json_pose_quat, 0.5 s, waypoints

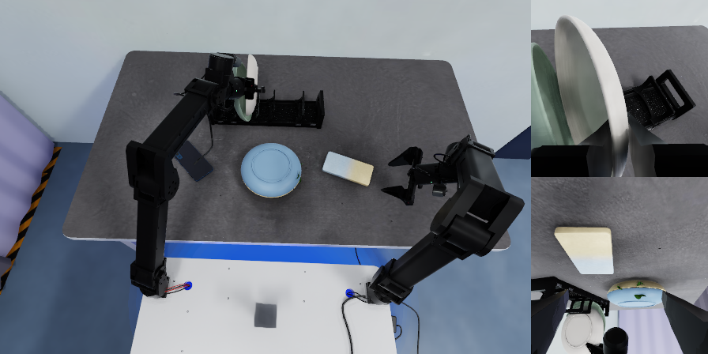R 311 -346 112, 26 65 -71, -93 37 0, 91. L 572 58 190, 63 -53 -57, -41 -85 33, 8. Camera -99 11 882, 46 0 -89, 3 -100 1
{"right": {"position": [0.311, -0.346, 0.112], "rotation": [0.313, -0.520, 0.765, 0.214], "gripper": 0.091}, "left": {"position": [0.572, 0.058, 0.190], "rotation": [0.244, 0.877, -0.127, 0.394], "gripper": 0.008}}

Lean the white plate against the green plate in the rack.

{"right": {"rotation": [0.313, -0.521, 0.765, 0.213], "gripper": 0.092}, "left": {"position": [0.573, 0.056, 0.175], "rotation": [0.244, 0.881, -0.125, 0.385], "gripper": 0.000}}
